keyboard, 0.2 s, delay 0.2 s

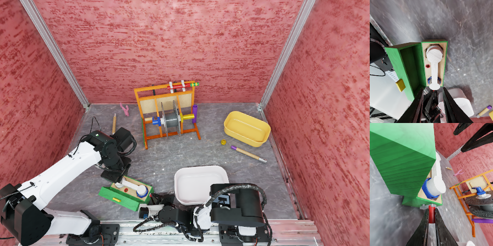R -132 818 259, -69 35 64, 26 -70 66, 11. L -252 727 306, 3 100 -5, 38 4 93, 35. Camera 883, 0 77 63, 100 0 0

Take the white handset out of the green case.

R> a1 x11 L> x1
